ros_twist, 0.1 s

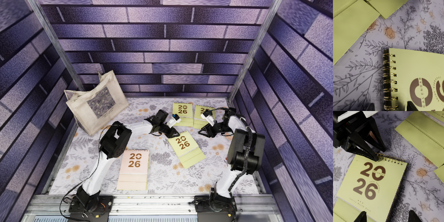R 357 -275 115, 25 69 -67, 72 -60 -35, 44. L 394 -133 21, 6 -77 -64, -82 -41 41, 35. Camera -124 -55 882, 64 -1 -77, 0 -100 1

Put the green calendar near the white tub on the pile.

right_twist: {linear: {x: 0.000, y: 0.000, z: 0.000}, angular: {x: 0.00, y: 0.00, z: 0.00}}
right_gripper: {position: 0.044}
left_twist: {linear: {x: -0.029, y: -0.014, z: -0.006}, angular: {x: 0.02, y: 0.06, z: 0.01}}
left_gripper: {position: 0.030}
